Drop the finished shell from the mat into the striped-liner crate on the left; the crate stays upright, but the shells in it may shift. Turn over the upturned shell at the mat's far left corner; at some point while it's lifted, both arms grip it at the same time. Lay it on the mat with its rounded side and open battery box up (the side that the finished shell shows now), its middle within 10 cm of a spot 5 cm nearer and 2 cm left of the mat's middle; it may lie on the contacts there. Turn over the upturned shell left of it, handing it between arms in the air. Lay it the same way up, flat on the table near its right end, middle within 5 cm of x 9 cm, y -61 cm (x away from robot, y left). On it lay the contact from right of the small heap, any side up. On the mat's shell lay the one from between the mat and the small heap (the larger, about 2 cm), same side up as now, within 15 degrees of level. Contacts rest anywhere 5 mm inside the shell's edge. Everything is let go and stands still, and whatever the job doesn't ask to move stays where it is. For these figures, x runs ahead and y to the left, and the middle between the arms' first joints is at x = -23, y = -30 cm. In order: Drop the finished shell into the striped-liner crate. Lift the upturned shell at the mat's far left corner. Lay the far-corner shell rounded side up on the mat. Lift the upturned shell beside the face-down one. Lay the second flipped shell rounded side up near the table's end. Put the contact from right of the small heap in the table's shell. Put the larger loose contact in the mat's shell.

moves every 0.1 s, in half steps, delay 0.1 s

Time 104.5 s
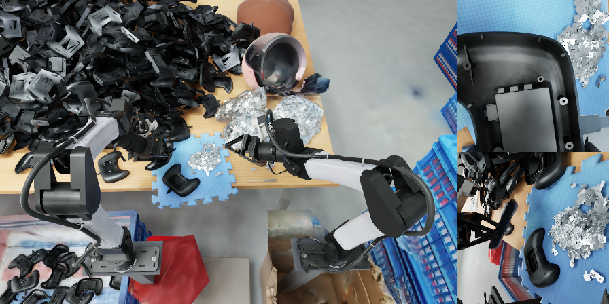C557 R505683375416542534550584519091 L448695376552584515585448493067

R553476494482516535500 L592446495498494453490
R548480493484514530500 L583452492499496458490
R548480490482514531500 L585448488495496456490
R551478491483516533500 L591444489495496451490
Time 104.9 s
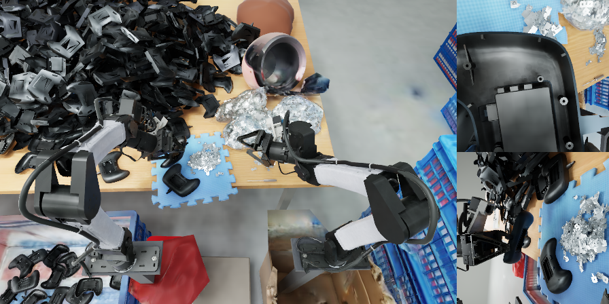C557 R512680377414531540538592510091 L459692377565573518575434495067

R547480491485514529500 L581448488495498456490
R547482491482514531500 L582448483491496456490
R553480494481516534500 L585446483491496453490
R547486491482514528500 L575448480490498459490
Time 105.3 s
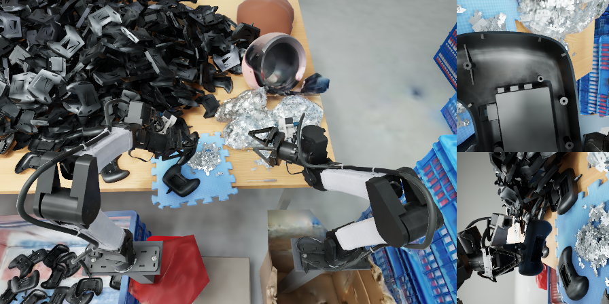C557 R520676379414519547523597502091 L471688379577560522562422495067

R548484493482514531500 L575450475483498456490
R551480493484516534500 L582448480485498455490
R546486494484514530500 L570454476484500460490
R513496494479502523500 L571460473479500461490
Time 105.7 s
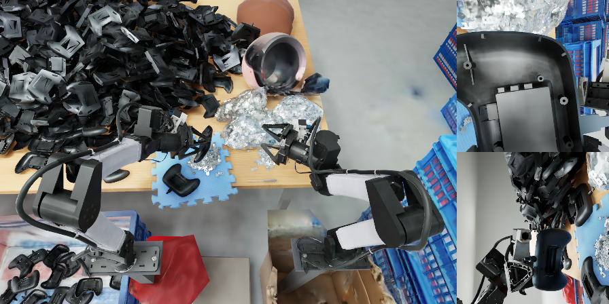C557 R527672381417508555507600496091 L483683379587542525545411494067

R483498496481492519500 L574460478480500458490
R477500498485492514500 L567468478480502465490
R483494496492494510500 L564486477470502469490
R488484493500494507500 L562488486475500469490
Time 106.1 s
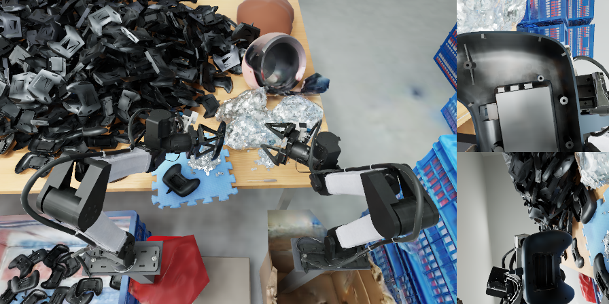C557 R527673382417507555499599486091 L495676378594523525525403494067

R493484493503496505500 L560486490479498471490
R493488493 L538498492476496482490
R495490492 L531500497479496485490
R495490492 L532492501487496484490
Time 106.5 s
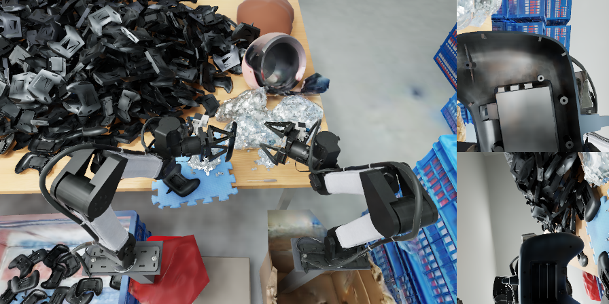C557 R527672383416505554497599486091 L503674376596511524511401500067

R495492492 L533492500490498485490
R496496493 L528494499490498488490
R498496494 L523492499492498491490
R501496497 L522490500495498492490
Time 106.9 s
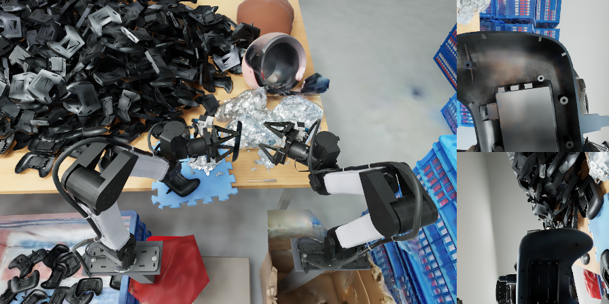C557 R526671382416504553496599487091 L508673377597505525504400504067

L523488499498500489490
L524486501498500489490
L522488500499500491490
L516484502500500493490
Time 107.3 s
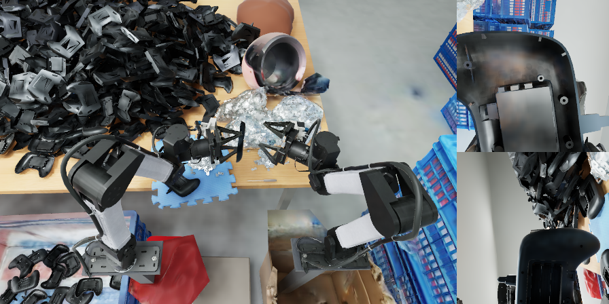C557 R526671382415504553496599487091 L510673376597501526500400506067

L511484502
L509484503
L510484501
L510482501
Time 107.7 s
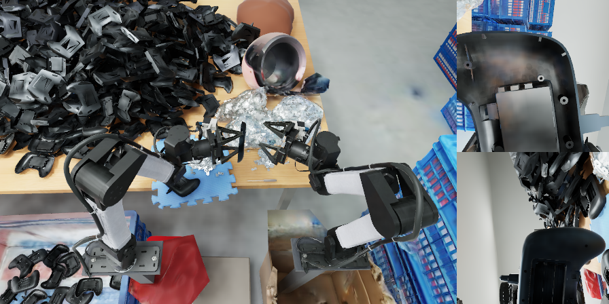C557 R526671382415504553496599487091 L511673376596501526498400508067

L508484502
L505484504
L504490502
L503496501
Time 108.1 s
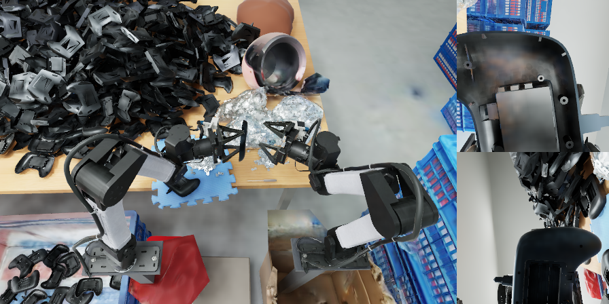C557 R526671382415503553496599487091 L512672376597499526497400506067

hold
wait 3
R476508504493488497500
R458512508491478497500
R447510513491474497500
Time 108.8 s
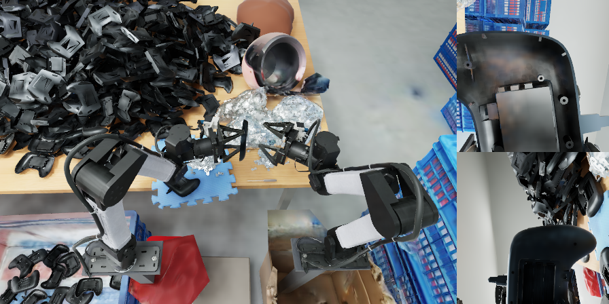C557 R525672381414505551497599485091 L512671376597499526497400506067

R448504515496478498500
R454502511499482498500
R462500511501486497500
R468502513501490497500
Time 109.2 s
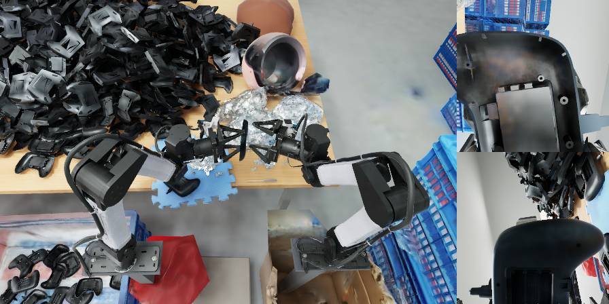C557 R518673382409508541500598481091 L512671377597499526497400506067

R477500512502494499500
R478502514
R478502514502494499500
R475498516502494499500
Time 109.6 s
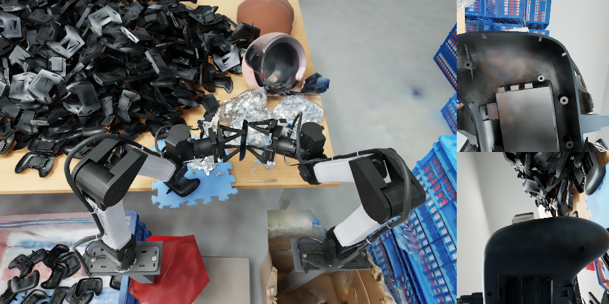C557 R515673382408508538501598480091 L512671377597499526497400506067

R479496516
R482500512
R486504511
R490504514502498499460
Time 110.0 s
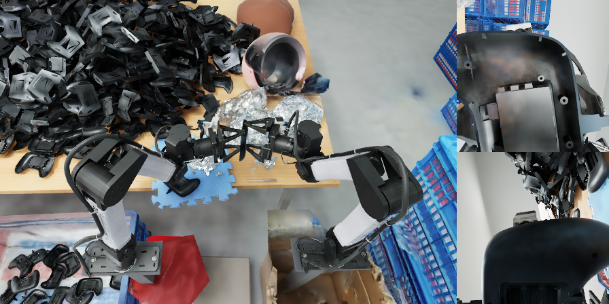C557 R513673382407508536501598481091 L512671377597499526497400506067

R490502514502498499460
R490502514502498499460
R489502512502498499460
R492502510502500499460
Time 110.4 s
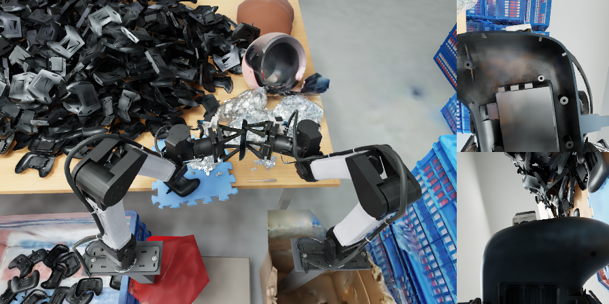C557 R512673383407508535501598480064 L512671377596499527497400506067

R494502506502500499460 L504498495
R494502506 L503498493
R496502505 L503498493
R496502505 L505498492
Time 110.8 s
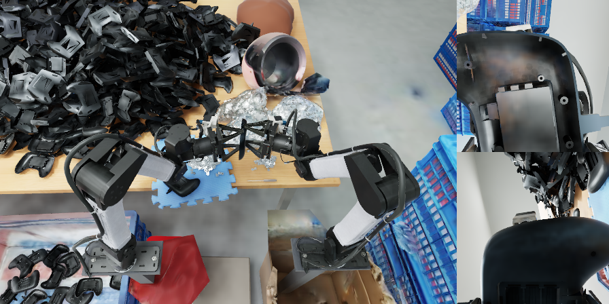C557 R512673383407508535501598481064 L511672378596499528497400506067

R496502505 L505498492
R496502505 L505498492
R496502505 L505498492
R497502502 L505498492
R497502502 L503498491
R497502502 L503498491
R497502502 L503498491
R497502502 L503498491
L503498491
L505498490
L505498490
L505498490
L505498490
L505498490500504500518
L505498490500504500518
L505498490500504500516
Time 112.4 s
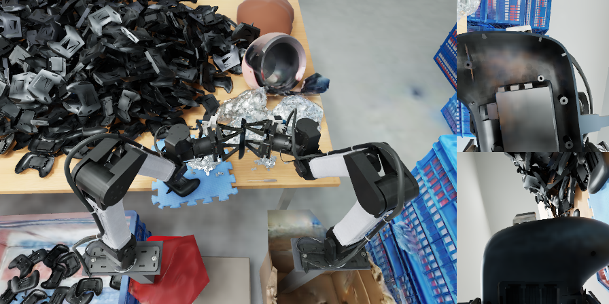C557 R511673384406508534502598481064 L511671378596499529497400506076

R502494503 L502500489
R503494505 L503500491
R503494505 L503500491
R517494504501506502490 L473500484498500501500
R527494501501508502490 L444500477497494502500
R530496502500510500490 L438502474497492502500
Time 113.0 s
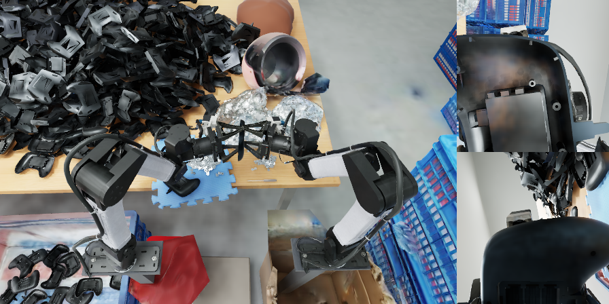C557 R511674383406509533502598481064 L511671377596499529497400506084

R545506504504508488490 L422500486500488514500
R560516504508504476490 L408502502503482527500
R552512500514498474490 L409492514512478526500
R546498497526490474490 L405482519525478527500
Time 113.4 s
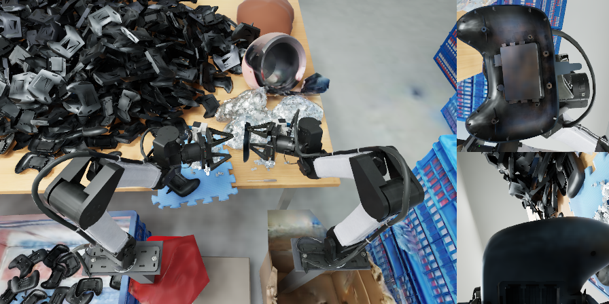C557 R516679384409519536510596475064 L502671371595509529506401511084

R546494497529484472490 L399496518522476534500
R543490496527484475490 L409498521522478531500
R543488496531482475490 L407486522528480532500
R544492495530480473490 L401490524524482537500
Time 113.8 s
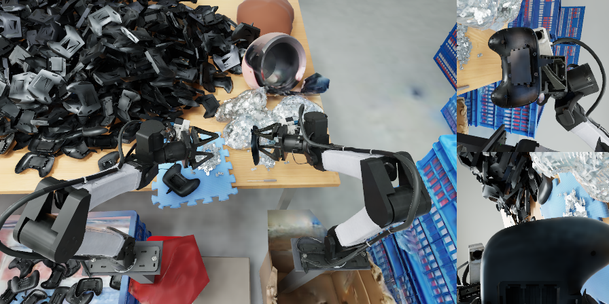C557 R523683384412534533528594478064 L490671370591523534521403510084

R541490497530482476490 L409480528526482533500
R542490502532482477490 L407466529531486533500
R543494501530482473490 L402472525527488537500
R543498503529486474490 L405478526526488536500
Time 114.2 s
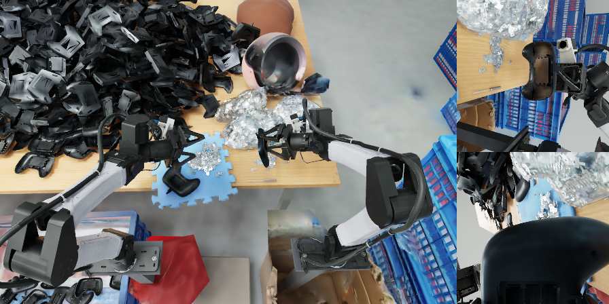C557 R530685383416546528544589486064 L477670369584538538537408510084

R545502507528486473490 L405474526528490536500
R548510507524488470490 L398478523523492540500
R549512509524488470490 L398480523522492541500
R550518511521488470490 L397480524523496542500
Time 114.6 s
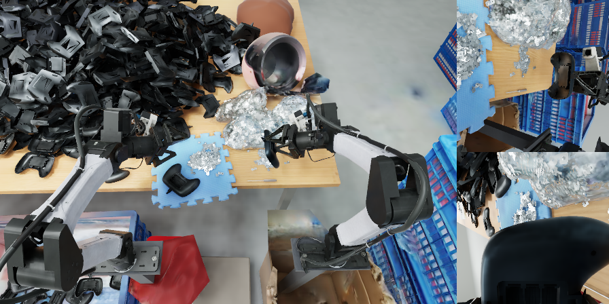C557 R536686383421556526557582497064 L465668369576550541551415510084

R551524510517490467490 L393488522519496545500
R550528508515490469490 L388494522518496546500
R550526508515490469490 L384498520516498547500
R552528507514492470490 L381498518512498547500
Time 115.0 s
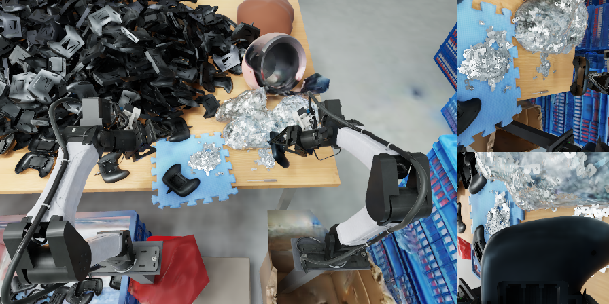C557 R542689384430566526570571507064 L452664369568560542564423507084

R552528507513492468490 L378500517509500547500
R541522504506494477490 L405504516511500538500
R541522504506494477490 L403506513508502538500
R543522503506496477490 L396506505501502538500
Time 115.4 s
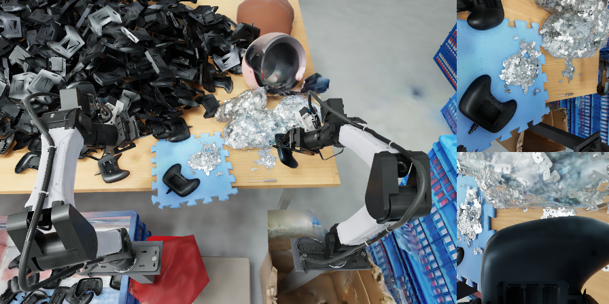C557 R548692385439575527579559515064 L439662370559569543575434504084

R549526502507494474490 L380502506500500540500
R539520501506496480490 L401506505502502537500
R549526502506494472490 L430510502501502528500
R559532502508494464490 L452512500500500519500
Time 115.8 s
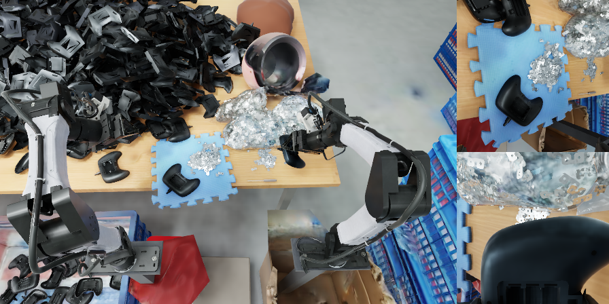C557 R553695385448581529586547521064 L428660370551575542582443502084

R573538503509492456490 L461514499497496514500
R578540502510490453490 L463514498498494511500
R580544498511490450490 L466512498497492509500
R580548495510490449490 L466512498497492509500
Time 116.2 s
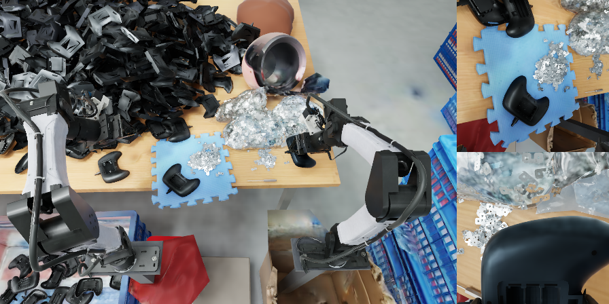C557 R562699387465588533592526529064 L426661371549576542584446499084

R579558489508490450490 L473512499495494508500
R578564485505492449490 L483508499497496507500
R559568481493494464490 L490504499
R541570478481498479490
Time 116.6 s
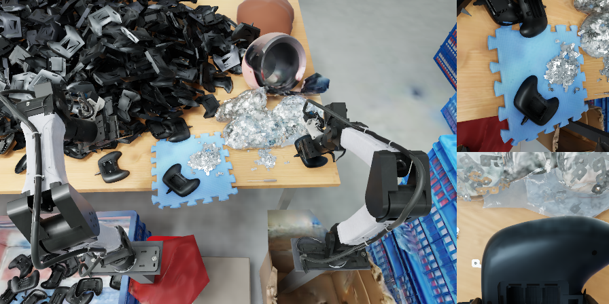C557 R571704389485591539593500536064 L423662370545579541586449503084

R526568478477502491490
R520556482482504498490
R517538489486506500490
R513528491489506502490
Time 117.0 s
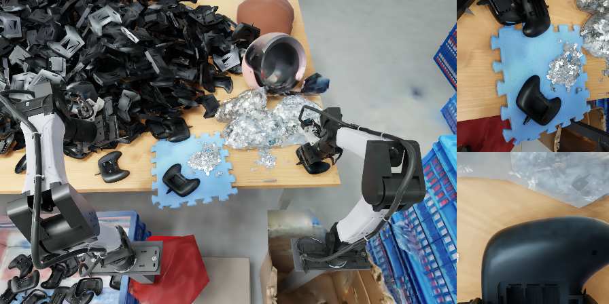C557 R574713387490595529592498539064 L422663370544579541587450503084

R511524495491506501490
R511522495492506503490
R509522496492506503490
R509524496491504501490
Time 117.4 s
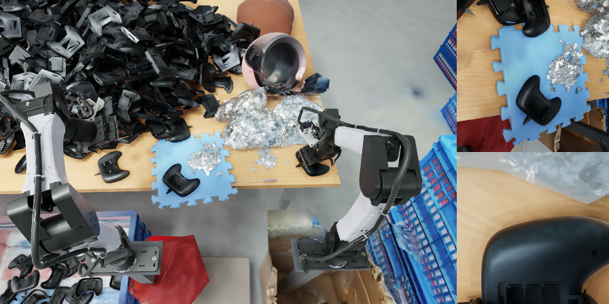C557 R574717387491596526592499539064 L422663370544579541587450503084

R509518496494504502490
R508512495494504502490
R510508493497506502490
R510508493497506502490
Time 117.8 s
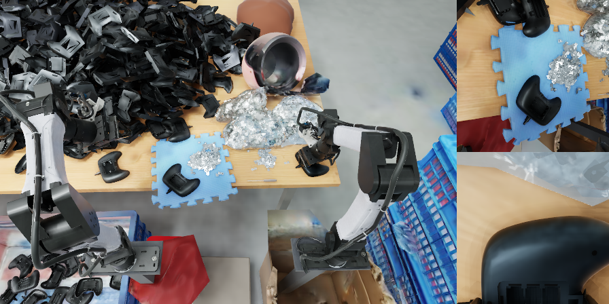C557 R574718387491597524592499539064 L422663370544579541587450503084

R509508492497506502490
R509508492497506502490
R506508491497506502490
R503508491
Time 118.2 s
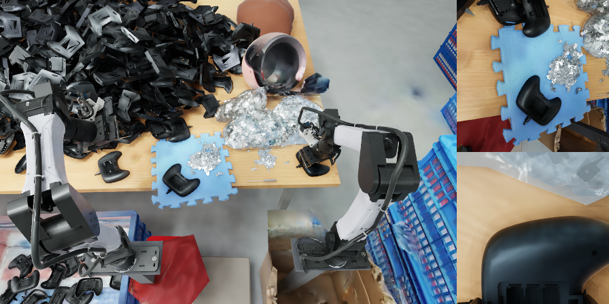C557 R575718387491597524592499538064 L422663370544579541587450503084

R502508492
R502508492
R502508492
R502508492
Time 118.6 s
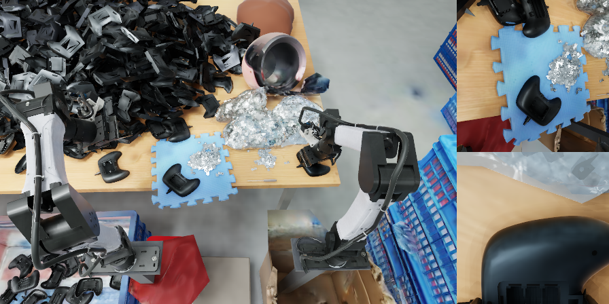C557 R576718387491597524593499537064 L422662370544579542587450503084

R499508491
R499508491
R499508491
R500508493
R500508493
R500504493
R500498496500500500490
R500498496500500500516
R500500496500500500516
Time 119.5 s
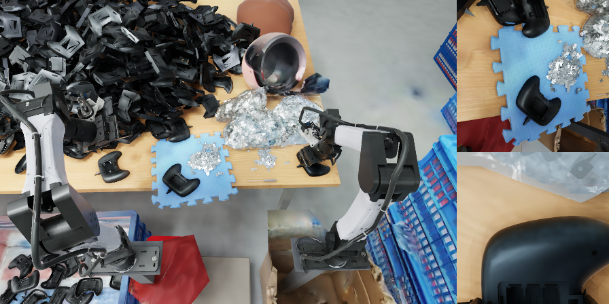C557 R576718387491597524593500537064 L422662370544579542587450503084

R500500496500500500514
R497498495
R497498495
R497498495
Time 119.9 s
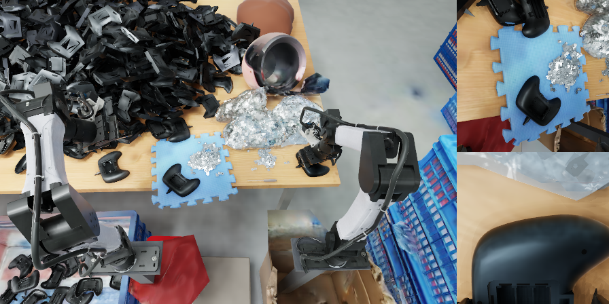C557 R576718387491597524593500536078 L422662370544579542587450503084

R497472495509498499500
R498446497517498501500
R499422503526498500500
R498402516535498499500
R492420517529484498500
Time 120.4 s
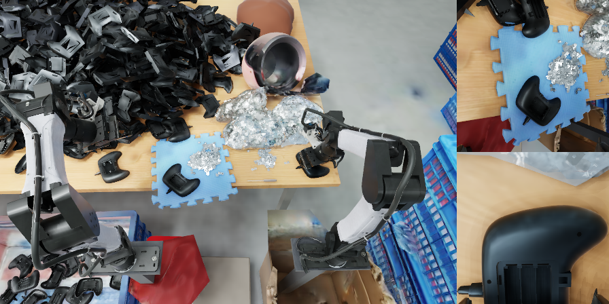C557 R576713385491595530593498536079 L422662370544579542587450503084

R486446516519472497500
R482472512508458495460
R475478514506450494460
R471478521508444495468
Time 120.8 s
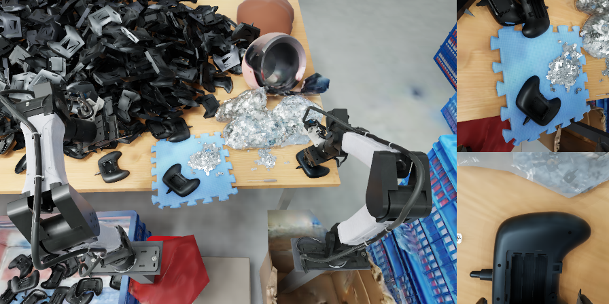C557 R576709384490593534589493545048 L422662370544579542587450503084

R468478528508442495486
R465478530508440495493
R463476531509438496500
R460476531509438496500
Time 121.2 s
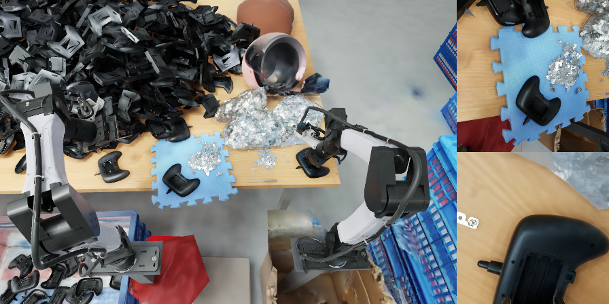C557 R574710384486595529575492565025 L422662370544579542587450503084

R460476531509438496500
R460478531508438497500
R460478531508438497500
R460480531508438497500
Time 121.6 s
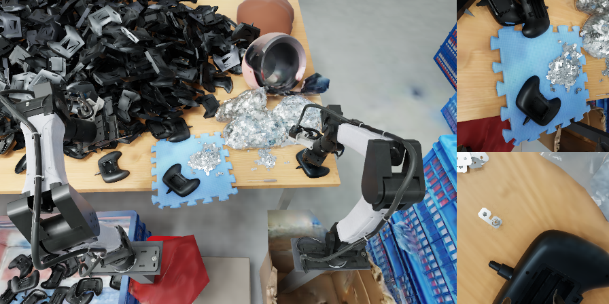C557 R571711384482596522555491583025 L422662370544579542587450503084

R459480529509438496500
R461480528511438498500
R461480528509438499500
R462480529509438499500
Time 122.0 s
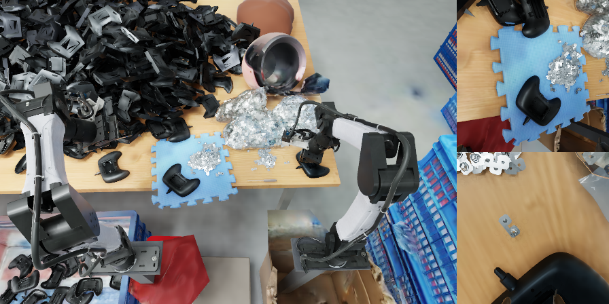C557 R567712385480597516531491595025 L422662370544579542587450503084

R462482529508438497500
R461482528509440499500
R463482527509444499500
R469482525509454499500
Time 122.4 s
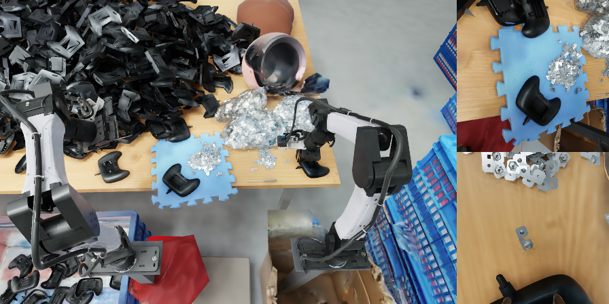C557 R564712386479598508504492600025 L422662370544579542587450503084

R470482527507456500500
R470484527507454500500
R472484527507460500500
R478482524510470501500
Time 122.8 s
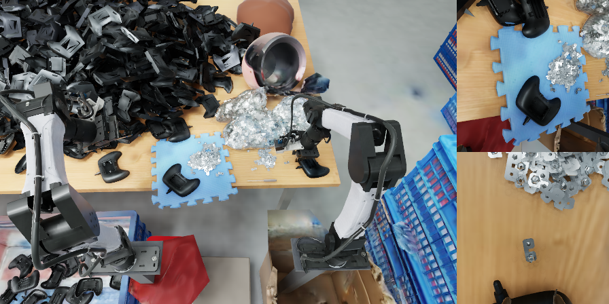C557 R561713387480598503485494599025 L422662370544579542587450503084

R482480524508482502500
R484480523508488502500
R484480523508490502500
R485482521508492502500
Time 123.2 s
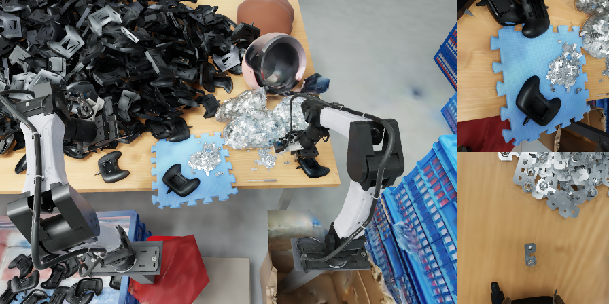C557 R560713387480598502477493597025 L422662370544579542587450503084

R489486517507494503500
R494492509
R494496506
R495498503
